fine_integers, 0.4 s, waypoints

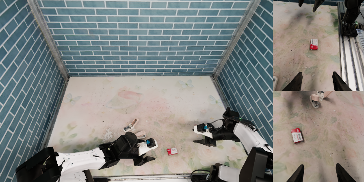R 199 -243 106, 24 71 -66, 97 -17 18, 55. L 119 -5 102, 13 -84 -53, -99 -16 2, 54. Camera -142 87 880, 64 -3 -77, -3 -100 2
19937,-24308,10597,-18831,-17143,-10146,5533,11948,-548,10183,17621,-14817,9570,5419

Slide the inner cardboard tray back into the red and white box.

done
